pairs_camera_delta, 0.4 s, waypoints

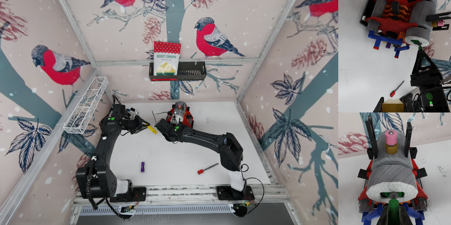R 50 55 854, 23 -39 89, 97 19 -17, 13. L -132 77 781, 70 10 70, 61 -60 -52, 19. Camera 897, -2 -64 -77

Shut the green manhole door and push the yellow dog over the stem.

R: position x=-2 y=+1 z=-2 rotation rx=+3.1 ry=+0.6 rz=-1.3 grip=-13 | L: position x=+0 y=+0 z=+0 grip=-13
